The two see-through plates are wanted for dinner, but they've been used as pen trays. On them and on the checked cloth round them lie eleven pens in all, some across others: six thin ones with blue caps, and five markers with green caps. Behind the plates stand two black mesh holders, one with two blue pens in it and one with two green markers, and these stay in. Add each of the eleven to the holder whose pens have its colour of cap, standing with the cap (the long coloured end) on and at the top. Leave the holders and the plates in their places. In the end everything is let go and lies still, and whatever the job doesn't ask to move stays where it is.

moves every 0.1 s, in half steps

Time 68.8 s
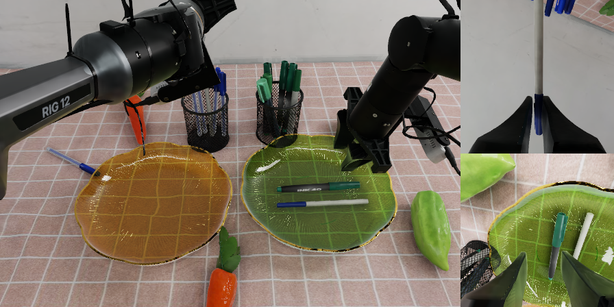C545 R540614361482597514509516402036 L479562389490529595404523483009

R504506479472524506500 L495482517510510539492
R501502482480512503500 L495482511506504522492
R498498487489506503500 L493482507505502513492
R497498489493502502500 L492484506503500506492
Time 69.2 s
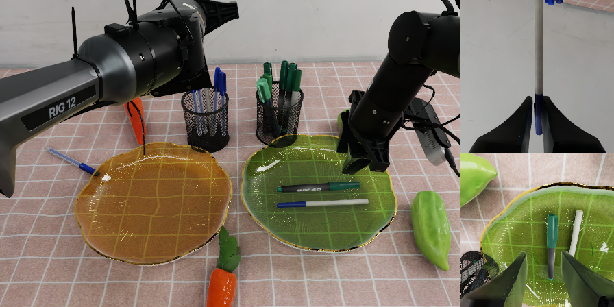C545 R541614360482598508502509400036 L480562390490526596401511487009

R498498490493500502500 L492484506
R498498490493500502500 L492484506
R498498490493500502500 L492484506
R497498492 L492490503
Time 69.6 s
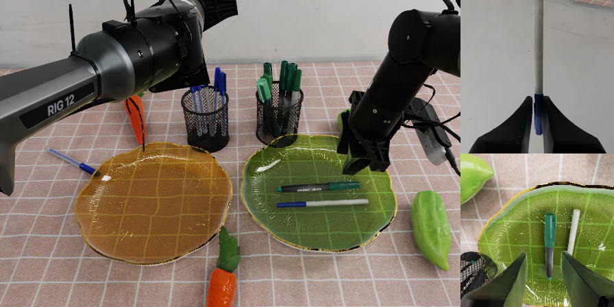C545 R541614359481598507502507400036 L479561390490525596401510487009

R498500496 L496496502
hold
hold
hold
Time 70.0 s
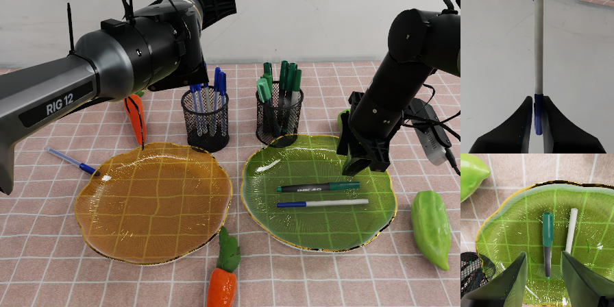C545 R541614359481598505502506400036 L479560391490524596401510487009

hold
R501516499497498500500 L499530501497492500492
R501532496494498500500 L499560501494486500492
R501532496494498500500 L497560503494484500492
R500534497496498499500 L500570500496484502492
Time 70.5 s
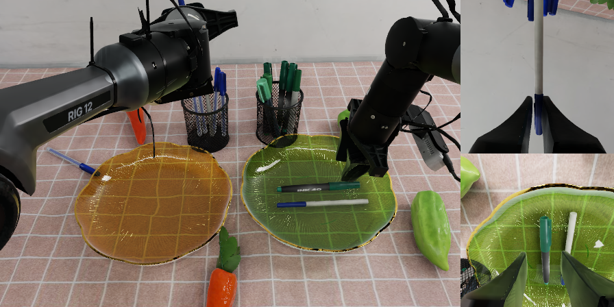C545 R541618358481598502501502400036 L479567392484527595402510481009

R500534500496496499500 L500578497496482502492
R500536500 L500582497496480502492
R500534500497496497500 L500588497497480503492
R500530503 L500582494499482504492
